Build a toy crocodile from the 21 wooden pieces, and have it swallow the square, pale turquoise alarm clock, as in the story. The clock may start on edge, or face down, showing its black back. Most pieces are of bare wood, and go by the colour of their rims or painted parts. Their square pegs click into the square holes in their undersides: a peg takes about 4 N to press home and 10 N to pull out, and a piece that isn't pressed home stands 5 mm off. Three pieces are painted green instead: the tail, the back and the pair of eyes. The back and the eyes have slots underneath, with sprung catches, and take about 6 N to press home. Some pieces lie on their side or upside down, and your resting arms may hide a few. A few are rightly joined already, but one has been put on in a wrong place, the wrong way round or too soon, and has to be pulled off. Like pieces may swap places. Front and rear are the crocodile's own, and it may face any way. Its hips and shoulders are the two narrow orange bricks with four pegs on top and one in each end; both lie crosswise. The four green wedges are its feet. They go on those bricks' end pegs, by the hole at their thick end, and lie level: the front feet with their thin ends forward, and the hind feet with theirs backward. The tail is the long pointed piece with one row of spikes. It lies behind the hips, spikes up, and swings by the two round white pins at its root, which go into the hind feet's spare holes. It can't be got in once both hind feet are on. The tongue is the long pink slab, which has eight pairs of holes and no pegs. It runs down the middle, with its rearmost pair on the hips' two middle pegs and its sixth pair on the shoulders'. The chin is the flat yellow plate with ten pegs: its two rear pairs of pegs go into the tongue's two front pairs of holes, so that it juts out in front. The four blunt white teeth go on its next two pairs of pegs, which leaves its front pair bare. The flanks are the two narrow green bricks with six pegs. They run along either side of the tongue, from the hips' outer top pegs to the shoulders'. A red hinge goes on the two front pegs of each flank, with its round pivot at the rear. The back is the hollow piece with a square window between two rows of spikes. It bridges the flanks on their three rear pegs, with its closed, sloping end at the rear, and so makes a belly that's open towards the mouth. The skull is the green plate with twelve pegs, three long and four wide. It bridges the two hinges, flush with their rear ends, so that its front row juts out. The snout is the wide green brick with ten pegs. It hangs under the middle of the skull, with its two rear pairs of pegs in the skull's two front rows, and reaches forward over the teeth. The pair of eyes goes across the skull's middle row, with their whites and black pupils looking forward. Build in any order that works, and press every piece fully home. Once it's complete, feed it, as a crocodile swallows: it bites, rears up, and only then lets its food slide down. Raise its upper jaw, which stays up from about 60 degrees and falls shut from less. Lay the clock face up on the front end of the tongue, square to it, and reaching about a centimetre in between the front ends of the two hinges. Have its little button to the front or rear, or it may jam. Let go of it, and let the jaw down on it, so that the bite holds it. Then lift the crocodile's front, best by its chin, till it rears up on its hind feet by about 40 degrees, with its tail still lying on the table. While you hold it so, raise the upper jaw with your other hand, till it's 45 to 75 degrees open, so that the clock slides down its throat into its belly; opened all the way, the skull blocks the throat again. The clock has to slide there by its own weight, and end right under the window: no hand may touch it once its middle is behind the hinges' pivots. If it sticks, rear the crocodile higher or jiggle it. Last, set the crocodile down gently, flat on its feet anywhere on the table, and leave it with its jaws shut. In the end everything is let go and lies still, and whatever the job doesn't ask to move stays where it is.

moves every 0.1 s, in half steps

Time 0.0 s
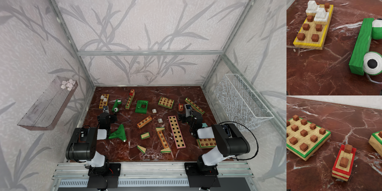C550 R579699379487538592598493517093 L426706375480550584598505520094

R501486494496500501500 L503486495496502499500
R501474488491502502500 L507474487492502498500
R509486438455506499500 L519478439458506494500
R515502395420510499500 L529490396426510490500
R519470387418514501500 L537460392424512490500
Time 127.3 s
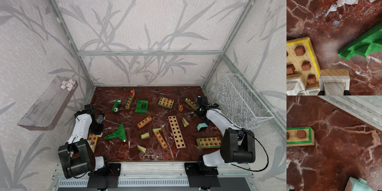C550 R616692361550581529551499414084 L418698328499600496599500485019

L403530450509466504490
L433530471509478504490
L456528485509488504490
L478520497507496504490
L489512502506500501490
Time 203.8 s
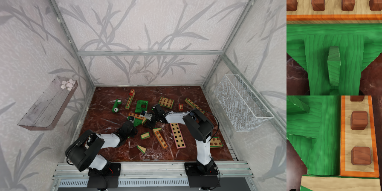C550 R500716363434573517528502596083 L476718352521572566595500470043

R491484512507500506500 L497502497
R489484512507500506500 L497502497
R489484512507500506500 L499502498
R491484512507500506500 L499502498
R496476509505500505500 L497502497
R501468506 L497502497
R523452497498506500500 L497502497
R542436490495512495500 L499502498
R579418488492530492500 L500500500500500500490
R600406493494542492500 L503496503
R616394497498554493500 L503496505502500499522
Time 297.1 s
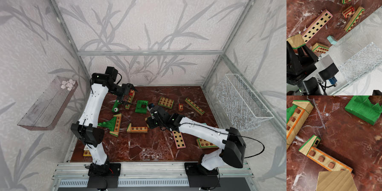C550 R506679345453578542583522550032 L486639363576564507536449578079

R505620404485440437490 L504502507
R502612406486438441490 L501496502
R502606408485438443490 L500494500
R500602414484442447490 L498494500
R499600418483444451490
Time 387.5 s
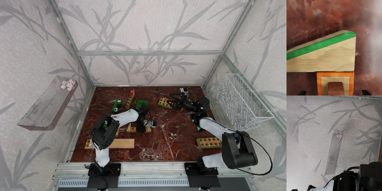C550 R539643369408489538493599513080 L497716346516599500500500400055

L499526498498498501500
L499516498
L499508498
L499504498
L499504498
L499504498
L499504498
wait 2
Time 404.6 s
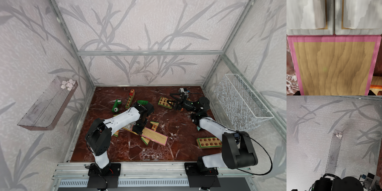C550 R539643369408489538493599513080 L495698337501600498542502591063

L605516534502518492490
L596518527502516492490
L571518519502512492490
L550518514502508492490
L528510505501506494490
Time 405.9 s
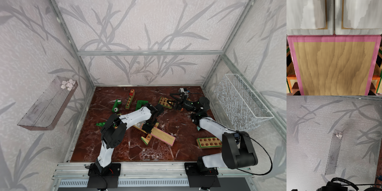C550 R539643369408489538493599513080 L509705341503600498549500587063

L507498496
L504496499
L504494501
L501494502
L501494502
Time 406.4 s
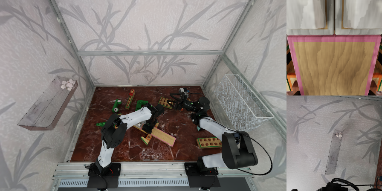C550 R539643369408489538493599513080 L510705341504600497550500587063

L501496502
hold
hold
hold
hold
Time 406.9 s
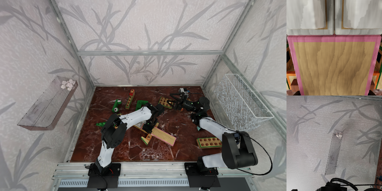C550 R539643369408489538493599513080 L510705341504600498550500587063

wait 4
L500502502
L500504500
L498506500
L498504500
L498504500
L498504500
L498504500
L498504500
L498504500
L498504500
L498504500
hold
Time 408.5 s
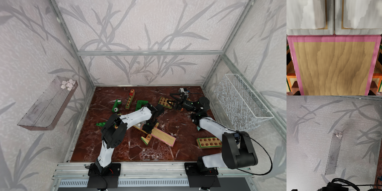C550 R539643369408489538493599513080 L510705341504600497550501587063

hold
hold
hold
L500502502
L500504502500502498490
L500506502
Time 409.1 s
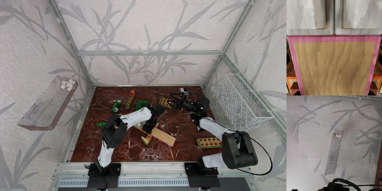C550 R539643369408489538493599513080 L510706341504600497550500587063

L500506500
hold
L504498499
L509498498
L512496495499500496490
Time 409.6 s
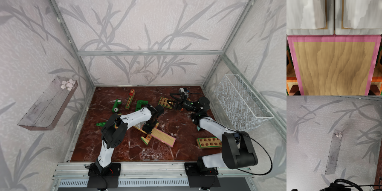C550 R539643369408489538493599513080 L510707341504600497550500586063

L514496495
L514496493
L514498495
L511500497
L509504496
L509506496
L507506496
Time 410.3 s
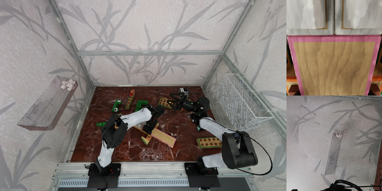C550 R539643369408489538493599513080 L511707341505600498551500586063

L507504496
L507502496
L507500496
L505504495498500501490
L503506495
L501508494
L499510494
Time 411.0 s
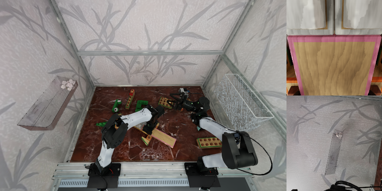C550 R539643369408489538493599513080 L511708340505600498551500586063

L499508498
L498504501
L495500503500498502490
L495496505
L495496505
L495496505
L495496505
L495496505
L497496503
L497496503
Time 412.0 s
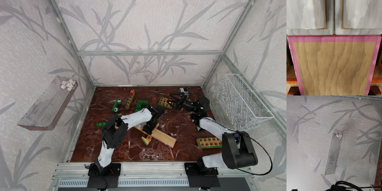C550 R539643369408489538493599513080 L511708340505600497551500586063

L497498503
L497502503
L497502503
L497502503
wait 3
L490522498499500504490
L483542492496500509490
L473558485492500517490
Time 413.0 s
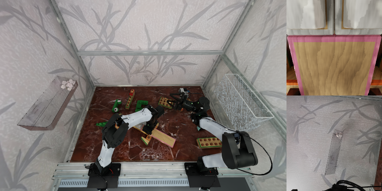C550 R539643369408489538493599513080 L511709340504600497551501586063

L464568479489502522490
L450584469485502529490
L437598462481502535490
L437592462481502535490
L437592462482502533490
L459564474489500522490
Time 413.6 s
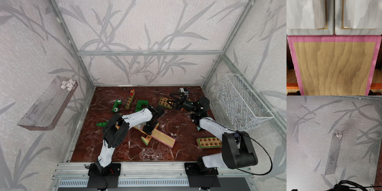C550 R539643369408489538493599513080 L510710340503600497551501586063

L479538487495500511490
L491516494499500504490
L504494501503500497490
L504494501
L502496500
L502496500
L502496500
L502496500
L502496500
L502496500
L502496500
L502496500
L502496500
L502496500
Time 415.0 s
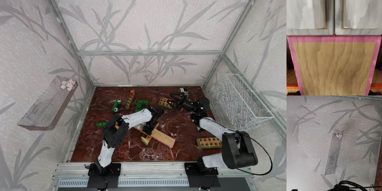C550 R539643369408489538493599513080 L510710340504600497551501586063

L502496500
L502496500
L500500502
L498506501500500502490
L498506501500500502522
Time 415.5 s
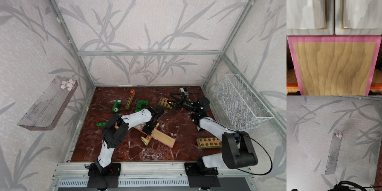C550 R539643369408489538493599513080 L510710340504600497551500586063

L498506501500500502522
L498506501500500502520
L496506499
L497506497
L497506497
L497506497
L497494497
L497482497
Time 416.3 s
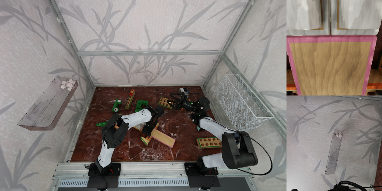C550 R539643369408489538493599513080 L510710341504600498551499586084

L495460495497510503500
L498442493498520501500
L502444490498546500500
L506452485499570498500
L512468482499592498500
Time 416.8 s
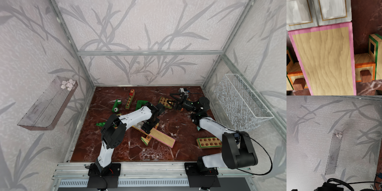C550 R539643369408489538493599513080 L511702341504600498567499575084

L520480478499604496500
L524484477499612494500
L527488474499616494500
L531488475500618492500
L533490475500618490500
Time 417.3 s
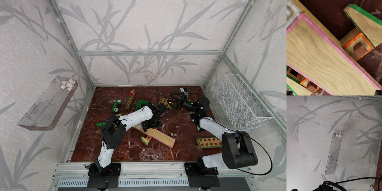C550 R539643369408489538493599513080 L513700339505600496598496521084

L532492477502618490500
L533494475502618490500
L534492477503618488500
L536492478503616488500
L536494478503614488500
